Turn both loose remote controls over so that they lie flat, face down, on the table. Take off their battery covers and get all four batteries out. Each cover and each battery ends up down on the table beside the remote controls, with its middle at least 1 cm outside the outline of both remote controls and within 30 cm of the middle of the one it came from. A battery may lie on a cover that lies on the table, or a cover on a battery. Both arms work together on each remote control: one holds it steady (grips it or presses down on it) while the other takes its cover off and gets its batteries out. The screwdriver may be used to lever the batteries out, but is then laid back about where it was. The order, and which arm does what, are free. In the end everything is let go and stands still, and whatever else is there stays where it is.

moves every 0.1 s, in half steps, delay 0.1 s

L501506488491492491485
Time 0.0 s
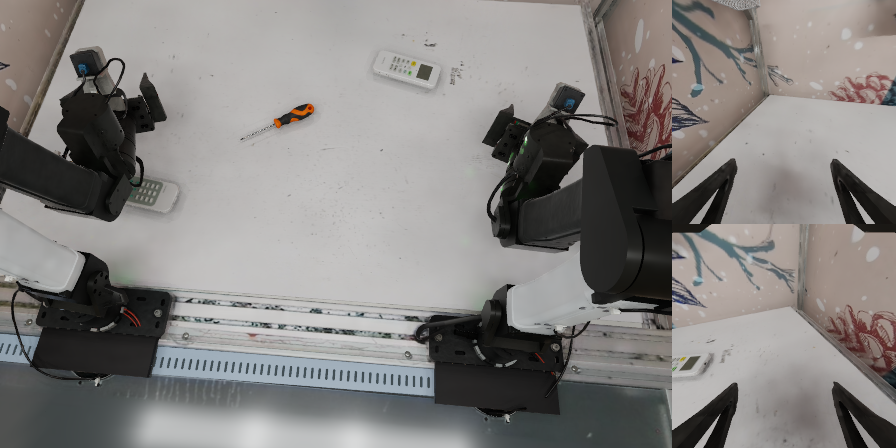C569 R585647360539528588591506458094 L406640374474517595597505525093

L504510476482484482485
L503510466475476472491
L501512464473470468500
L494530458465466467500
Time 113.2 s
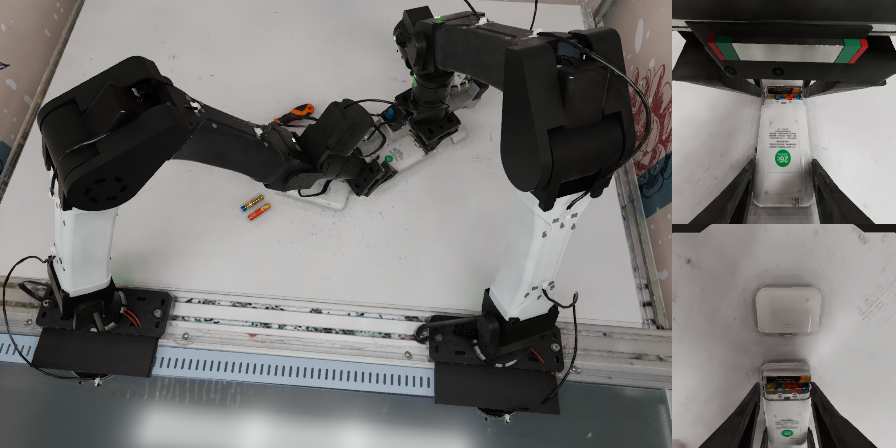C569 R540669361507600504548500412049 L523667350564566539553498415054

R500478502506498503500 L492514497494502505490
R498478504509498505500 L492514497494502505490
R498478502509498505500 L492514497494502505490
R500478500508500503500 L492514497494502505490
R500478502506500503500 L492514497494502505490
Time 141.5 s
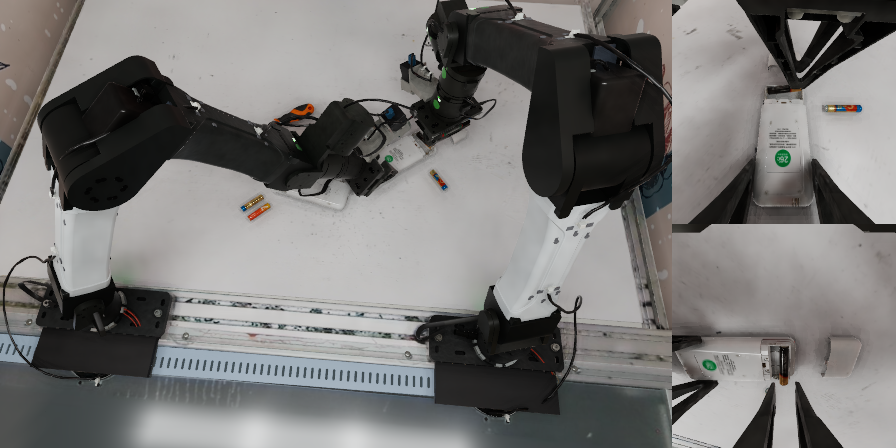C569 R542665358497600499587503549019 L523667350564566539553498415054

R503528488492500497500 L490514497494500505490
R503526488494500497500 L490514497494500505490
R503526488494500497500 L490514497494500505490
R501522490494500499500 L492514497494500505490
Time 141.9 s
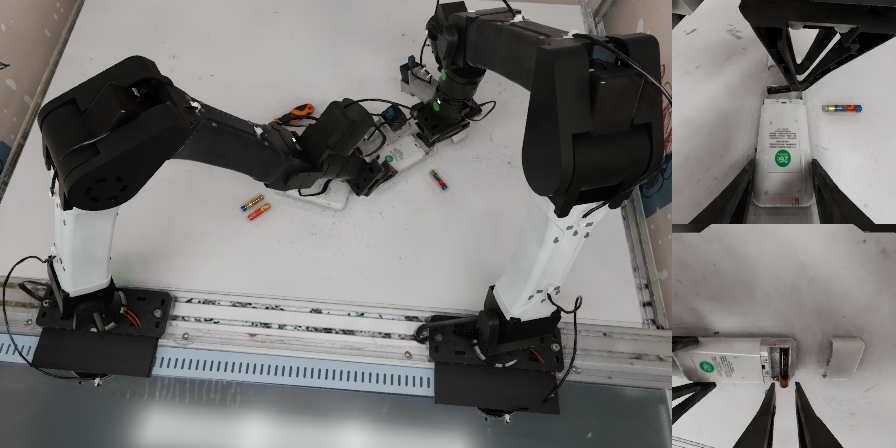C569 R542667358497600499587503549019 L523667350564566539553498415054

R501514494 L490514497494500505490
R502506498 L490514497494500505490
L490514497494500505490
L490514497494500505490
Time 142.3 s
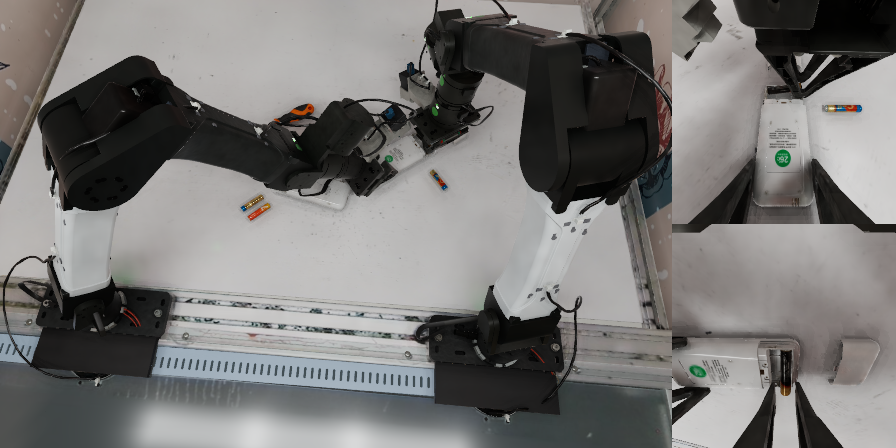C569 R542669357498600496587504549019 L523667350564566539553498415054

L492514497494500505490
L490514497494500505490
R500500498500500498487 L490514497494500505490
R500500498500500498487 L490514497494500505490
R500500498500500500495 L490514497494500505490
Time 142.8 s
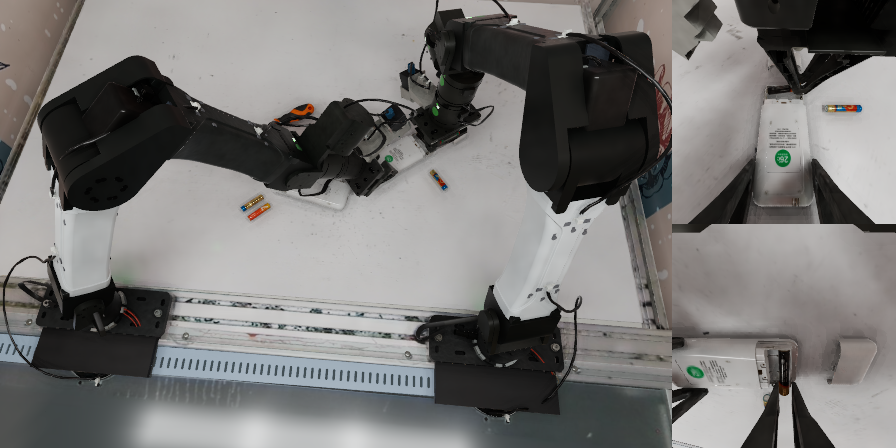C569 R543669357498600497587503549011 L523667350564566539553498415054

L490514497494500505490
L490514497494500505490
L492514497494500505490
L490514497494500505490
L490514497494500505490
L490514497494500505490
L490514497494500505490
L490514497494500505490
L490514497494500505490
L490514497494500505490
L492512497494500505490
L490514497494500505490
L490514497494500505490
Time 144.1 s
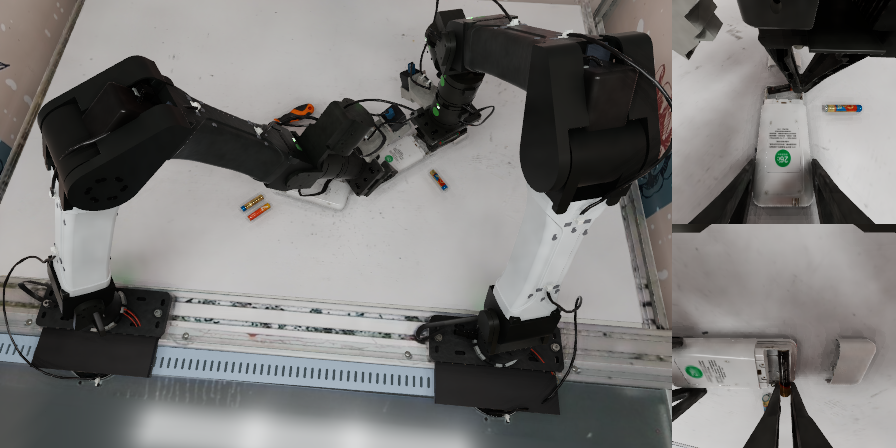C569 R543669357498600497587503549010 L523667350564566539553499415054

L490514497494500505490
L490514497494500505490
L492514497494500505490
R498496500 L490514497494500505490
R498492500 L490514497494500505490
R500488500 L490514497494500505490
R500486500 L490514497494500505490
R500482500 L490514497494500505490
R498480500 L492512497494500505490
R498470500 L490514497494500505490
R498462500 L492512497494500505490
R500446500 L492512497494500505490
R502430498 L490514497494500505490
R516432480508500503500 L490514497494500505490
R529436465517500508500 L488514499495498507490
R541446446527498511500 L486516499495498507490
R548456439531496513500 L481518508495492509490
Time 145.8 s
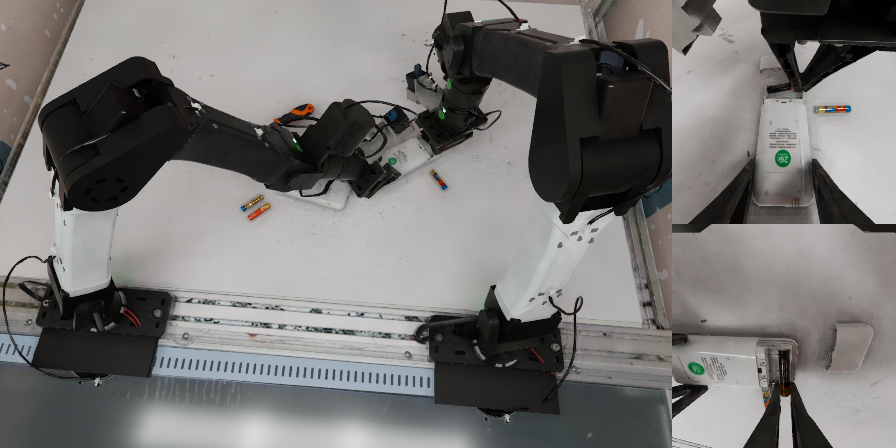C569 R545667353497600500588503546010 L525666348567565535548497413054

R540464456527492507500 L470518525497486510490
R530490483527490505500 L476512520497488506490
R522506504527488505500 L479512514497490506490
R518508504524488504500 L483512510497494506490
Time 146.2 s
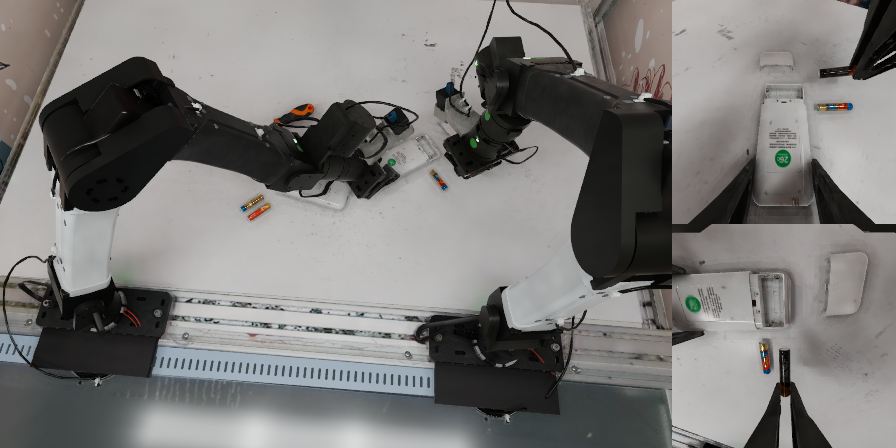C569 R553665341492599507590504544009 L524667349565566536550498414054

R514504517522490502500 L484512506497494506490
R505500532522490500500 L484512506496496504490
R501504534520490498500 L486512505496496504490
R501506530516490498500 L486512503496496504490
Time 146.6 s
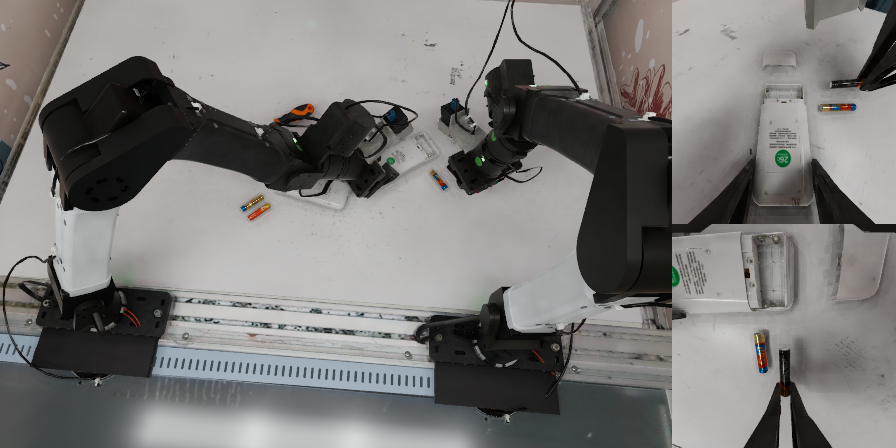C569 R554668338489599511589504545009 L524667349565566537551498414054

R503500530514492499500 L486512503494496505490
R503500528512492499500 L486512503494496505490
R503506526510492497500 L486512501494496505490
R502506522508492497500 L488512501494496505490
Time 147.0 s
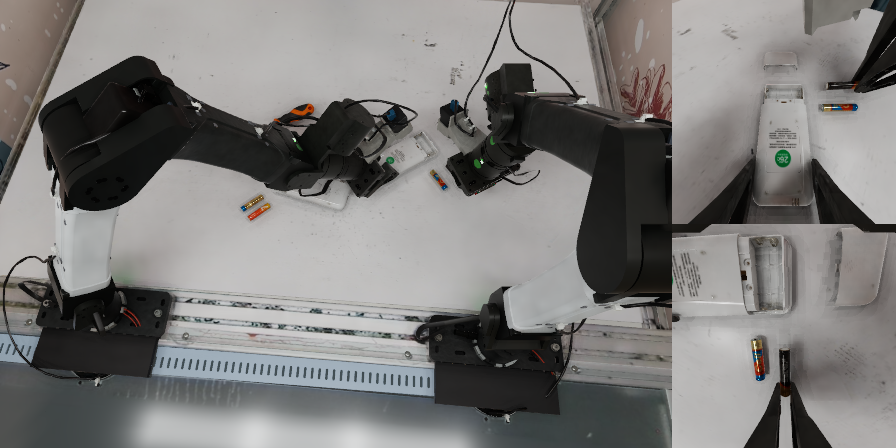C569 R554670339489598514589503546009 L524667349565566537551498414054

R502506520508492497500 L488512501496496504490
R502504522508492497500 L488512501496496504490
R502502522508492497500 L488512501496498504490
R502500522508492497500 L488512499494498505490
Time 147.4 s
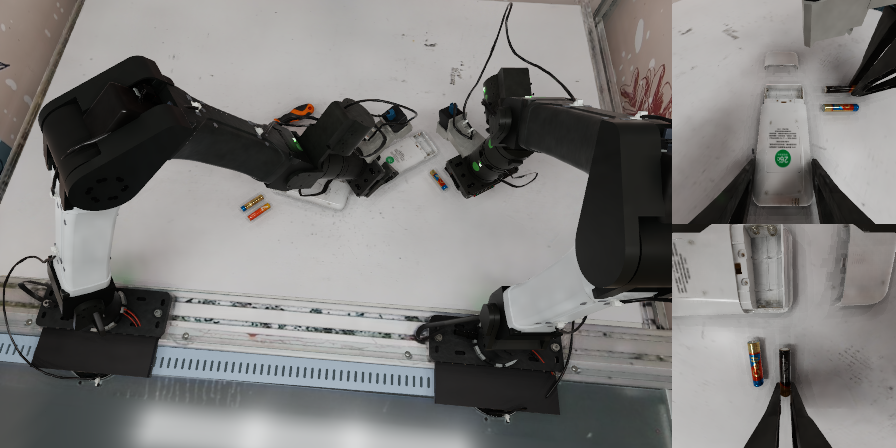C569 R554672339489598514589503546009 L524667350565566538552498414054

R502496520508492497514 L488512499494498505490
R502496520508492497514 L488512499494498505490
R504496520508492497509 L490512499494498505490
R504498518508492495500 L490512499494498505490
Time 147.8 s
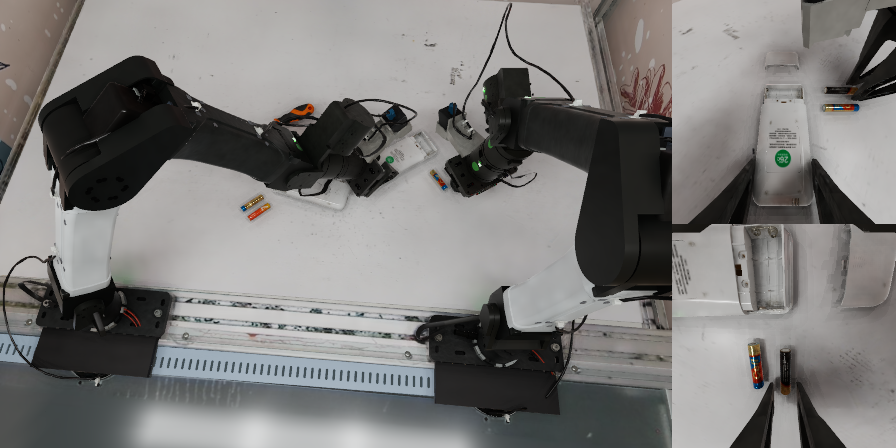C569 R554672340488598515589504546022 L524667350565566538552498414054

R504498516506494495500 L490512499496498504490
R505498514504496498500 L490512499496498504490
R505498510 L490512499494498505490
R505498508 L488512499494498505490
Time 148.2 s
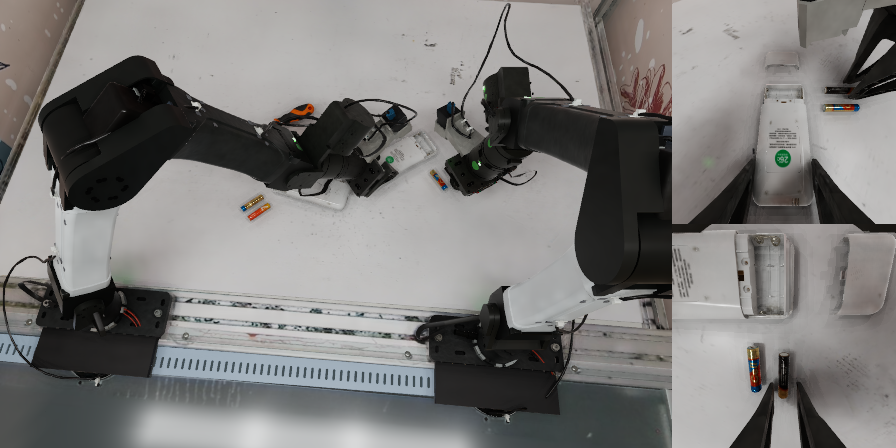C569 R554672341488598516587502549022 L524667350565566538552498414054

R505498508 L490512499496498504490
R503498506 L490512499496498504490
R502498504 L490512499494498505490
L490512499494498505490
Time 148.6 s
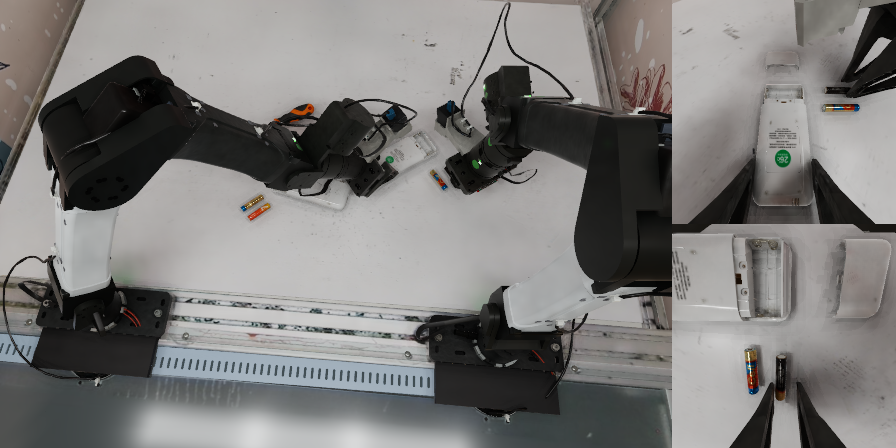C569 R554672342489598517587501549022 L523667350565566538552498415054

L490512499496498504490
L490512499496498504490
L490512499494498505490
L490512499494498505490
L490512499494498505490
L490512499496498504490
L490512499496498504490
L490512499496498504490
L490512499494498505490
L490512499494498505490
R498480500 L490508499496498504490
R498462500 L490504499496498504490
R498448500 L490500499496498504490
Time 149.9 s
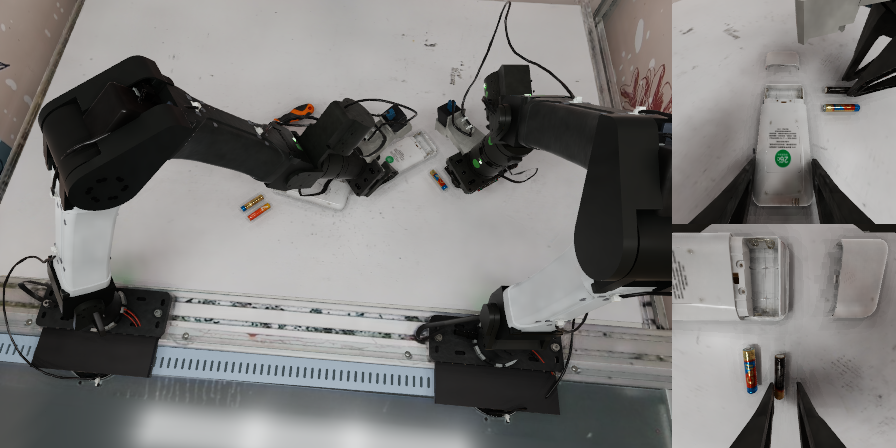C569 R554671342489598516587501549022 L523667350564566538552498415054

R500438498 L490496499494498505490
R504432496502500500540 L490496499496498504524
R510430495500500500540 L490496499496498504524
R520424498498500500540 L496490498498500500518
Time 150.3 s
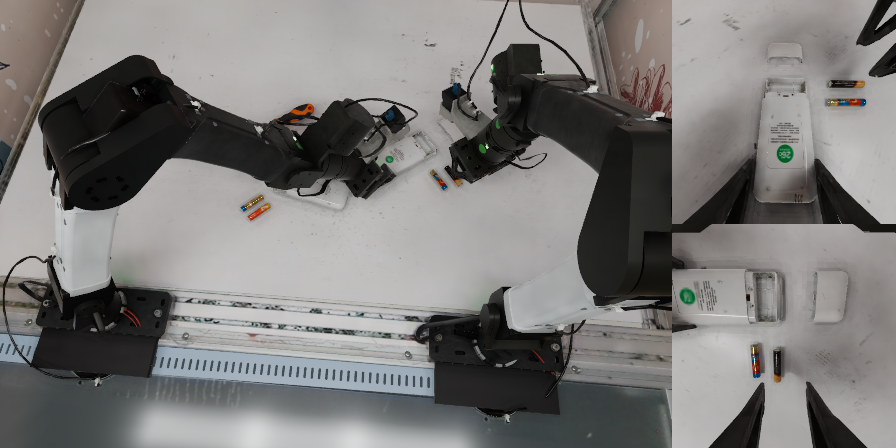C569 R555662344489598518587500549051 L522668350562569538553499415067

R500500500500500500519 L500500500500500500500
R500500500500500500510 L500500500
R495512490
R497502494
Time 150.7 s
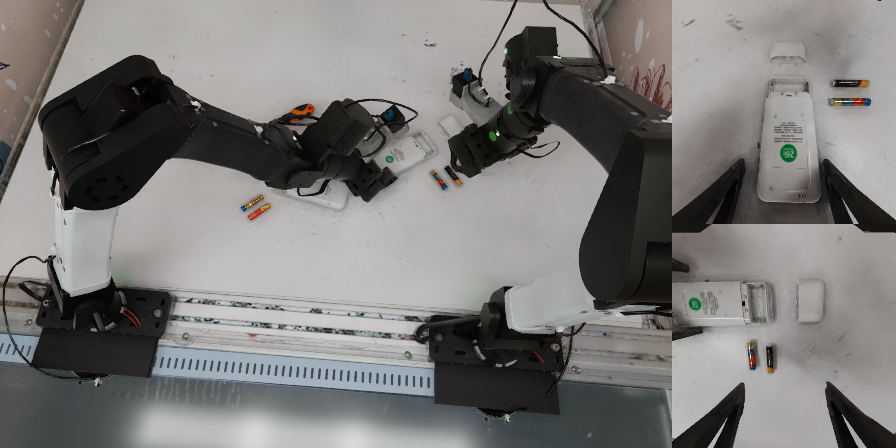C569 R557658346490598519588500547080 L522668350561569539553500416076

R496502496
R496502496
R496502496 L498486498
R498502496 L496472496
R498502496 L493458495
R498502496 L491444495
R498502496 L493430489
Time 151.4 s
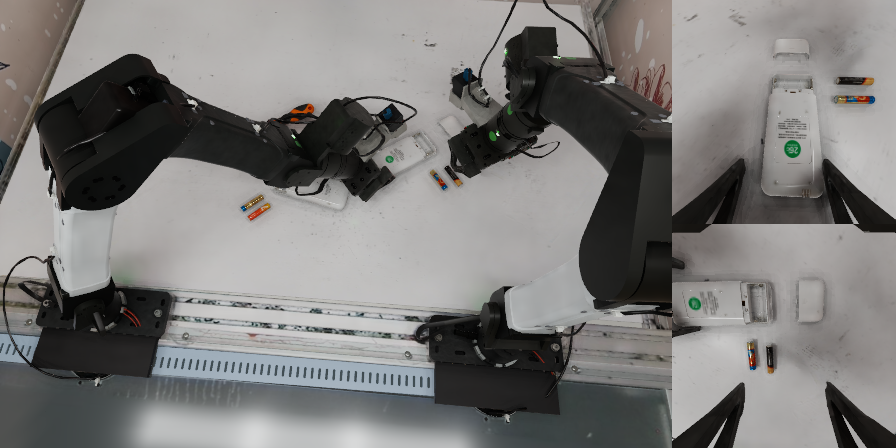C569 R557658346490598519588500547080 L520669351558571539555500417077

R498502496 L496414484503506494500
R498502496 L496396476507508487500
R498502496 L497376474510510481500
R498502496 L499356472514512475500
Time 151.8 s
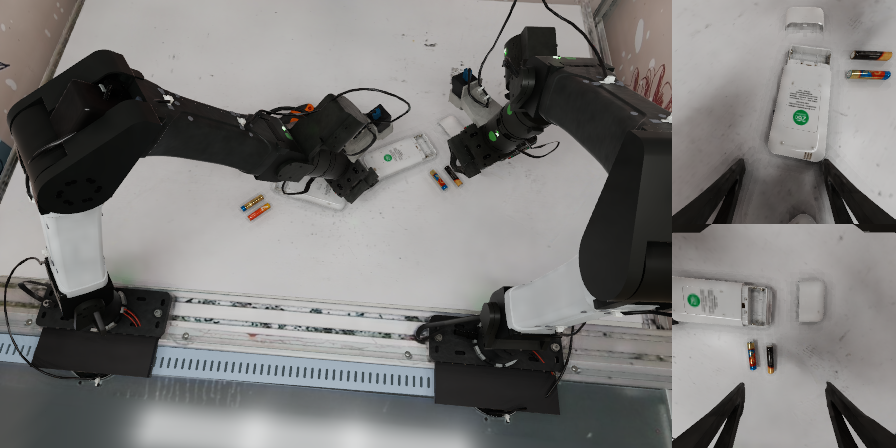C569 R557658346490598519588500547080 L511669348549579537558502419077

R500502496 L527356487517512468500
R500502496 L555360503520512460500
R500502496 L569374511520514458500
L557362503520514458500
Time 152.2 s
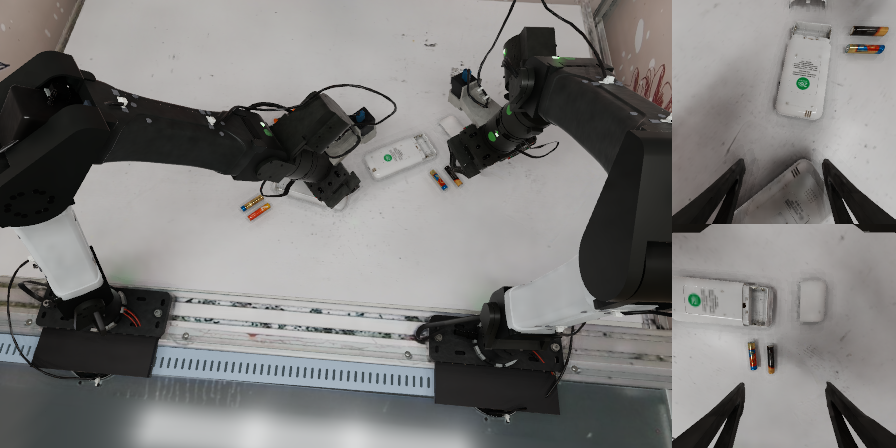C569 R557658345490598519588500547080 L504665344544583535558503419077

L559362502520514456500
L563360506522514456500
L573368511522514454500
L573378511522514456500
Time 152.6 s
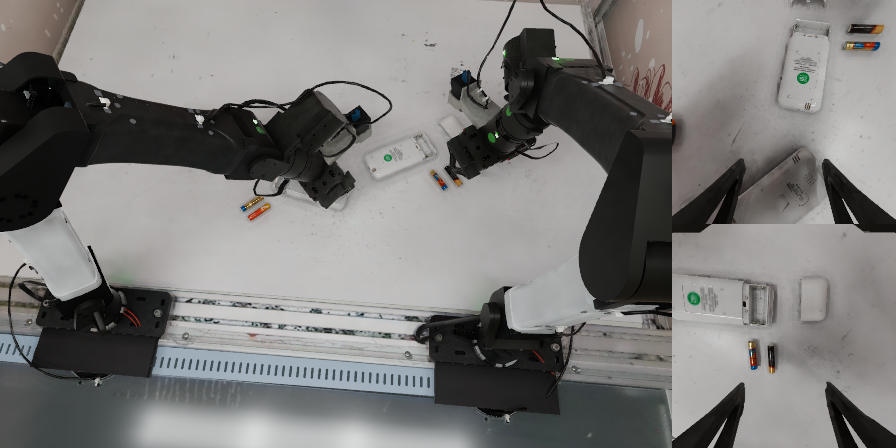C569 R557658345490598519588500547080 L501663343543583535558503419077

L575380511522514456500
L576380513522514454500
L574384513520512456500
L568398514518510460500
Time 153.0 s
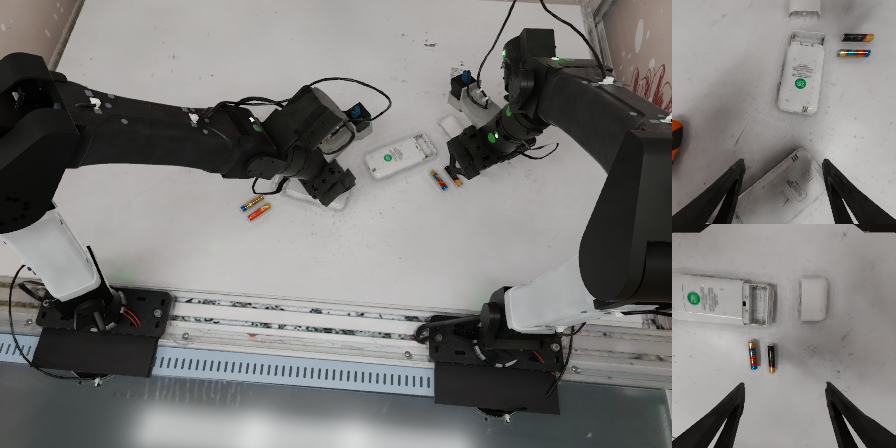C569 R557658345490598518588500547080 L502659343546581535557503418077

L558422515517508468500
L544446516514504477500
L531466511508502483500
L523478508507500487500
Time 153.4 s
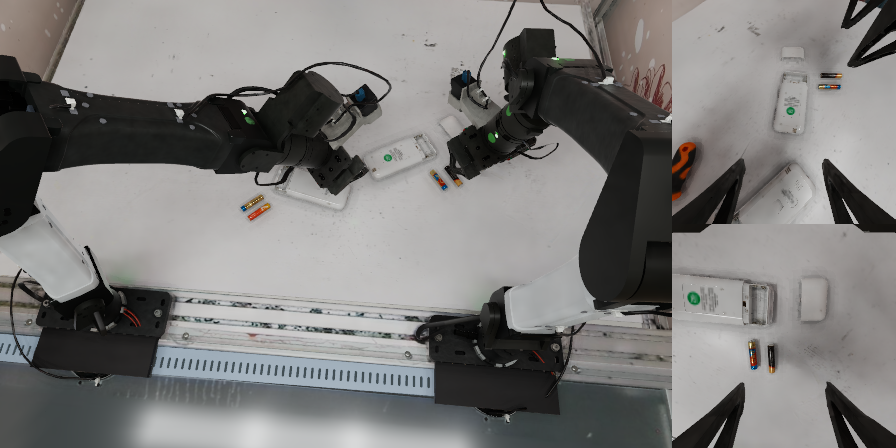C569 R557658345490598519588500547080 L508650344556574538555501416077

L515484507505500491500
L509490505504500496500
L502496504
hold
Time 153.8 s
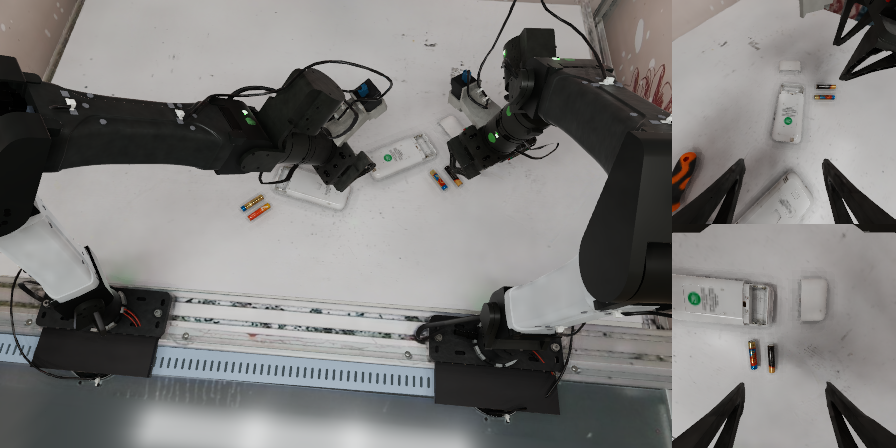C569 R557658345490598519588500547080 L510648345560570539554500416077

hold
hold
hold
hold
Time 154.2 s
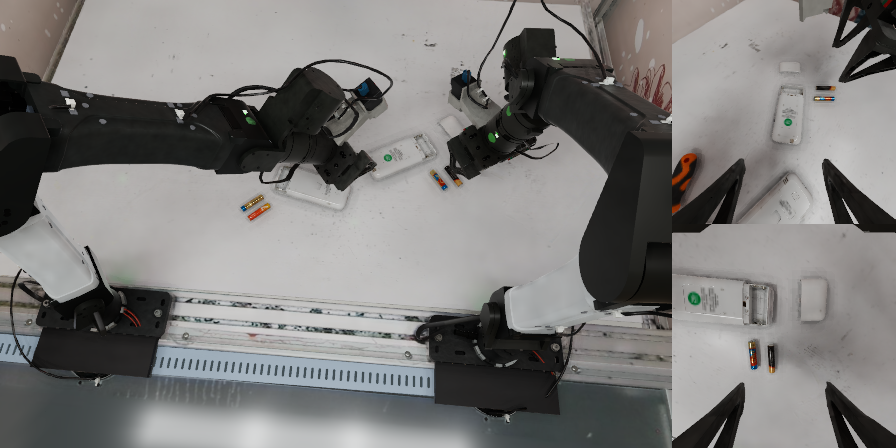C569 R557658345490598519588500547080 L510648345560570539554500416077

hold
hold
hold
hold
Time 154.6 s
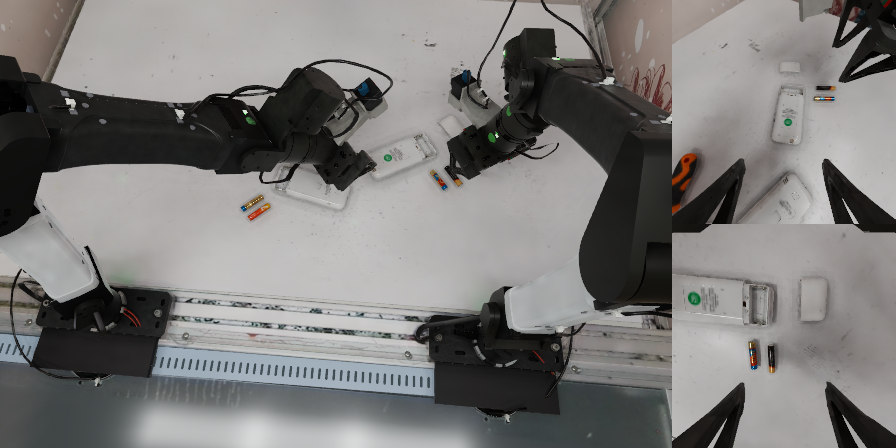C569 R557658345490598519588500547080 L510648345560570539554500416077

hold
hold
hold
hold
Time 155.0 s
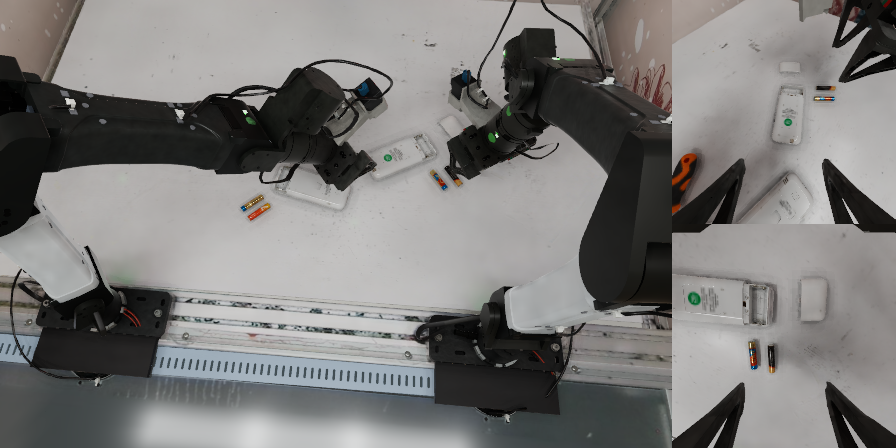C569 R557658345490598519588500547080 L510648345560570539554501416077

done
